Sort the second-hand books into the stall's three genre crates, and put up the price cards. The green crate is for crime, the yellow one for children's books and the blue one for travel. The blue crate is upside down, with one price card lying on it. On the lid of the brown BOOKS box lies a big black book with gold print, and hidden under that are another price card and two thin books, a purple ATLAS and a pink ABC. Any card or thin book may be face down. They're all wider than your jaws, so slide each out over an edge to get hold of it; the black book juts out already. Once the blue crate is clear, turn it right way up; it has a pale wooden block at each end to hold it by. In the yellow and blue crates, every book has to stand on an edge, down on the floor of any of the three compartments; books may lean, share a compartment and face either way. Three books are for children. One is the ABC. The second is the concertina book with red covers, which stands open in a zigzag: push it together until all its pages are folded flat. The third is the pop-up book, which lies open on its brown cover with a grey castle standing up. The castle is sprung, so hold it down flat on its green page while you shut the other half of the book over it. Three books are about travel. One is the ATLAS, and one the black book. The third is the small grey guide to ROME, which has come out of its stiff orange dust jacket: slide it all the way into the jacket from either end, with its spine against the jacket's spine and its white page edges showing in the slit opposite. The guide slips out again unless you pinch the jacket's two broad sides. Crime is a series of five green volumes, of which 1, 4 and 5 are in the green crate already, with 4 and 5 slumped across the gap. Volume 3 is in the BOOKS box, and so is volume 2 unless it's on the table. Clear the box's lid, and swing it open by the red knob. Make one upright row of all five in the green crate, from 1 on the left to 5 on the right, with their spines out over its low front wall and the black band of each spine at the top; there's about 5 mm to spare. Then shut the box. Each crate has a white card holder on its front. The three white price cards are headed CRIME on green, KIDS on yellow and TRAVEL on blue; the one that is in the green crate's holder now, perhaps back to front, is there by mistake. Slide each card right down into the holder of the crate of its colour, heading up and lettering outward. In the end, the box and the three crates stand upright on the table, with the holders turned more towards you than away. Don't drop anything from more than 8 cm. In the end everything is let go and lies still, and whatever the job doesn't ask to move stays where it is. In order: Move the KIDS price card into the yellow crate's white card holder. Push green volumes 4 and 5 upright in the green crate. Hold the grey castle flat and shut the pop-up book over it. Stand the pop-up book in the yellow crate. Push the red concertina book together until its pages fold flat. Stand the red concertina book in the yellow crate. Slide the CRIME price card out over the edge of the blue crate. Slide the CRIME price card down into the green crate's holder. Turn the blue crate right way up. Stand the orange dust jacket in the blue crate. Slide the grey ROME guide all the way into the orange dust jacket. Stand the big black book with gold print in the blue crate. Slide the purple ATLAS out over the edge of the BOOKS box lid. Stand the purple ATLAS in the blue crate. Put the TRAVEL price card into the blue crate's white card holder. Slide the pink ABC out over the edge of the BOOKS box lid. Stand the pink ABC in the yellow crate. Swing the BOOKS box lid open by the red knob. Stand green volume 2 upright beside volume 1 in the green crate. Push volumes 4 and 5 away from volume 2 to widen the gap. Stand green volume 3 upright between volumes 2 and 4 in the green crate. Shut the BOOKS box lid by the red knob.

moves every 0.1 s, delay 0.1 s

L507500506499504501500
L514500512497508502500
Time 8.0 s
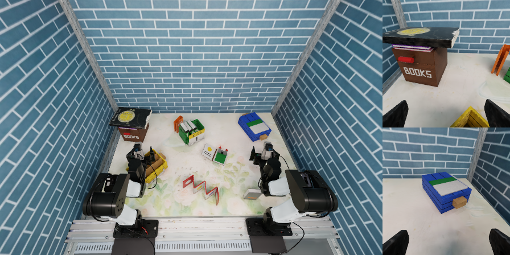C550 R601691375519515597598490483092 L433691373487514598599500513092

L528501524494515504500
L541500534493521506500
L549503536491526507480
L551508532488527508480
L550512526487528508473
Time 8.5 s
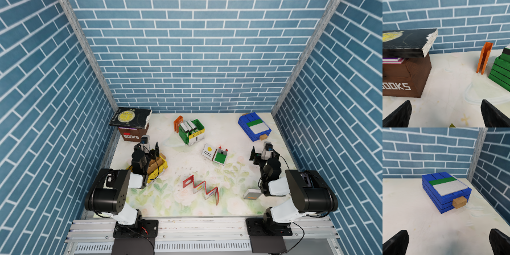C550 R601691375519515597598490483092 L444690383504520598600505494078

L551514522486528508483
L550515517486529508474
L550515513486529508483
L549513509487529507474
L549512506488529506483
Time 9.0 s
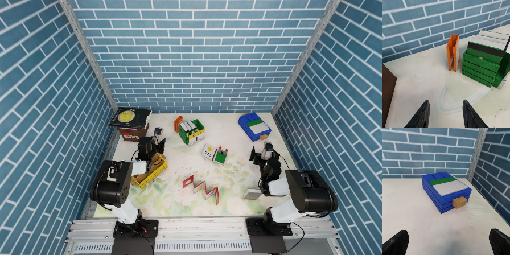C550 R601691375519515597598490483092 L461693393533534588592510462037

L551510503488530505483
L553508501488532504492
L559505498488535503495
L563503494487538502500
L554505491489531500500
